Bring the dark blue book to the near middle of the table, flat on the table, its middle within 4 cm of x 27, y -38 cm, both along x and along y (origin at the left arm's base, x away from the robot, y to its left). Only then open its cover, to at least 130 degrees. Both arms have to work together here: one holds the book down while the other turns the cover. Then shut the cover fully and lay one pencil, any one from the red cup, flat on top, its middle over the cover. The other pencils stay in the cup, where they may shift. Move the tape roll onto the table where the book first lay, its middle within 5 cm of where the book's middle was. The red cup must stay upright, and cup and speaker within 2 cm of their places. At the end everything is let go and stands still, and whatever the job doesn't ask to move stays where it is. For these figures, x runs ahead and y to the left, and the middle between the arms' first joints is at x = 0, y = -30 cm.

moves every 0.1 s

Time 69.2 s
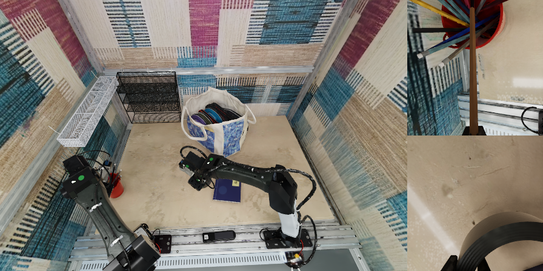C549 R493701343472594517555502583018 L401669315462591518592539498005

R506484502503503502490 L505499501
R506483502503503502490 L505499501
R506483502502503502490 L505499502
R506483502502503503490 L506499502
R506483502502503503490 L506499502
R506483502502503503490 L506499502
R506483502502503503490 L506499502
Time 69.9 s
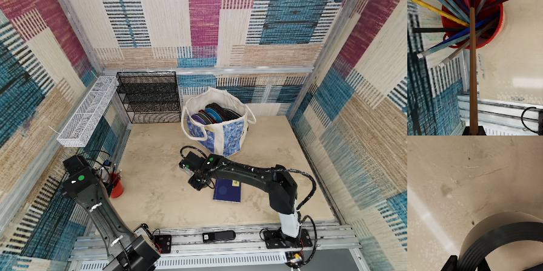C549 R493701343472594518555501583018 L401669315462591518592539498005

R506484502502503502490 L506499502
R505486501502502502490 L505499502
R505492501 L505499501
R504498500 L505499501
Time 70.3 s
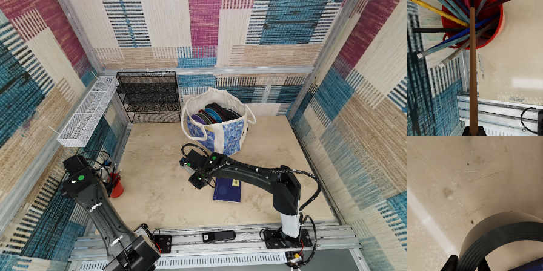C549 R494697343469593519556502583018 L402669315462591518592539498005

R504500500 L505499501
R504500500 L505499501
R504500500 L505500501
R504500500 L504500501
R504500500 L504500501
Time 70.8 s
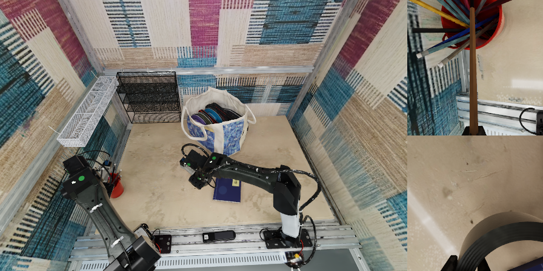C549 R494697344469593520557501582018 L402669315462591518592539499005

R504500500 L503500501
R503499500 L503500501
R501498500 L503500501
L503499501
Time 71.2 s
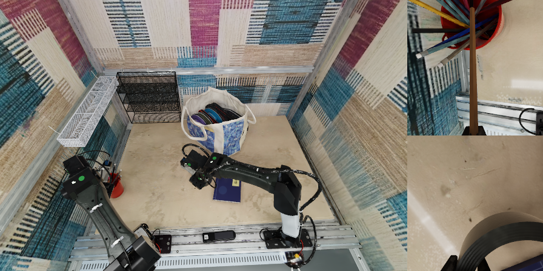C549 R495697344470593520557501582018 L402669315462591518592538499005

L503499501
L503499501
L503499501
L503499501
L502499501
L502499501
hold
